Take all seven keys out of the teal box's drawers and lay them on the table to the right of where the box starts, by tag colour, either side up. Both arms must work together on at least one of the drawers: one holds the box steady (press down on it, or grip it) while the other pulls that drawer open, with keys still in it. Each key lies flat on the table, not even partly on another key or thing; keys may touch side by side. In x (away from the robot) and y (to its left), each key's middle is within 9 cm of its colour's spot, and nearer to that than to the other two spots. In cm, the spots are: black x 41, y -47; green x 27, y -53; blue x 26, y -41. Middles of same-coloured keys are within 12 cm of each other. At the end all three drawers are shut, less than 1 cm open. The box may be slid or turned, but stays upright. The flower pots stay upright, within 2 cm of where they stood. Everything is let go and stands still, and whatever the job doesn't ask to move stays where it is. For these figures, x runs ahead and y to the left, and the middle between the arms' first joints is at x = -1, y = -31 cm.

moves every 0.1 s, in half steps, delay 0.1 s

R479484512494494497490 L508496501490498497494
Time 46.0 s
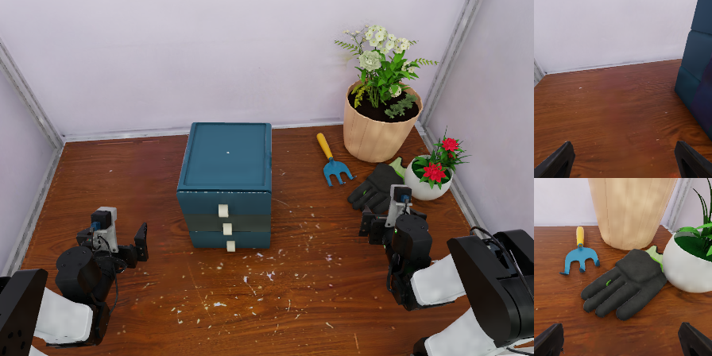C549 R572672377507528596600497494091 L421669363504517598600506495090

R457468526490488497490 L516490499480498496494
R438450539486482495494 L524482502474496494500
R449460530488484495500 L516488503476494494500
R450478518478484494487 L521514488466490495489
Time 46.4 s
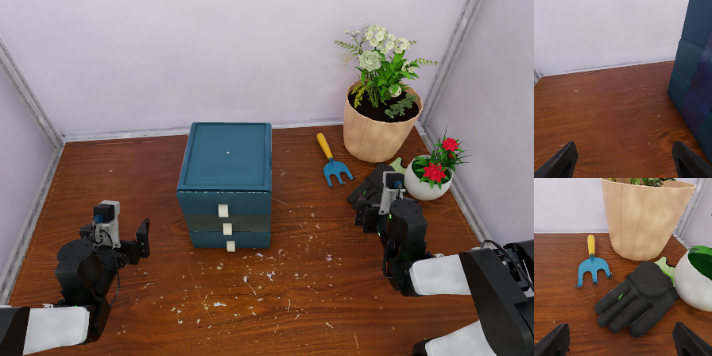C549 R566665382501528596600497499081 L424664363505520598600505493085

R447490509473482491487 L531530471460486498489
R434472514473478491492 L542516462462484501494
R447468511480482494500 L525504470472484501500
R447468503478482494485 L521512466478482504487
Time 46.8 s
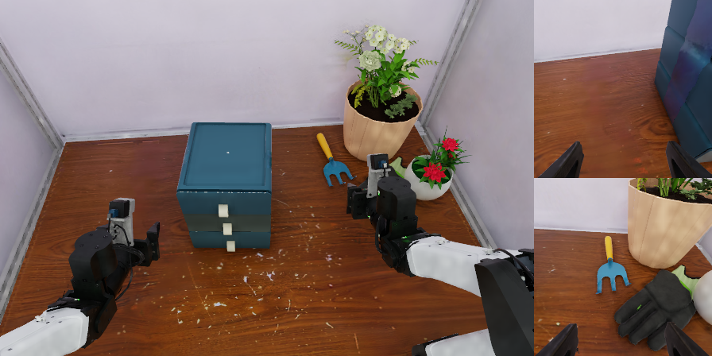C549 R557659386494536593600495509068 L433664359506534594600504493075

R444472495477480492486 L530522461481482508487
R434456496477476492492 L548516454485484509493
R448458495482480494500 L531504467491484507500
R451456489482482494484 L524502476498484502489
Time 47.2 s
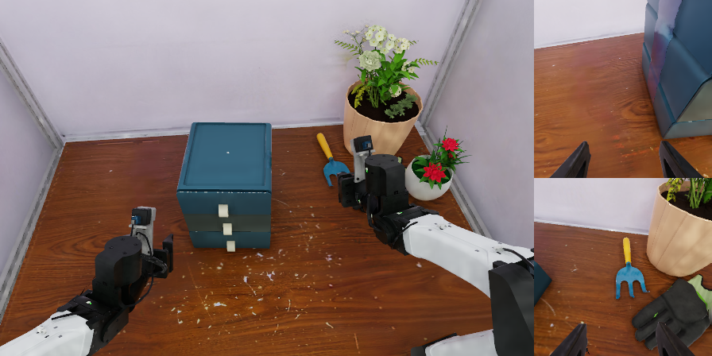C549 R548652388486545588598494519054 L443668352504543590599507492063

R449458481480480494484 L533502485504486498489
R440446480480478494491 L553506487506492497494
R451454484486482497500 L543504492507494495500
R452460478484482497486 L540500498509490491500
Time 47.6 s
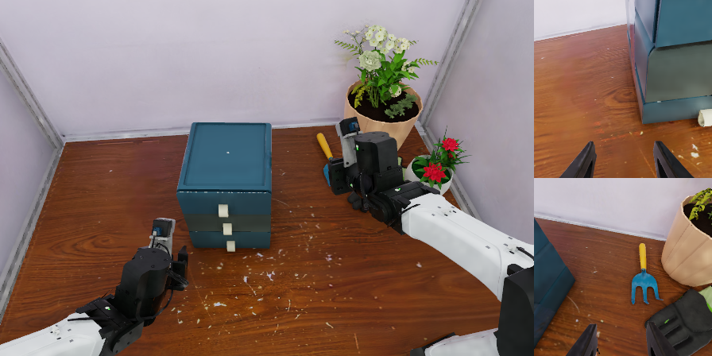C549 R540643388478550584596495528038 L451672348504546589599510491052

R450468471482482494486 L548498498511490487500
R440454470480478494492 L567508496511492485500
R452462478486482495500 L552498501511492485500
R452468476484484495500 L550490505514488483500
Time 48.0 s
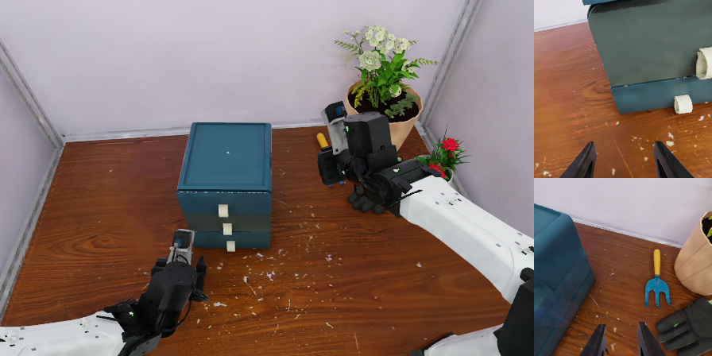C549 R531634385471554579593496537025 L460677345506547588599509489052

R448478471483482492500 L558488505516486481500
R435468468481480492500 L572498501516488481500
R448470473486484495500 L554498501514486483500
R446476471486484495500 L541498516515484485500
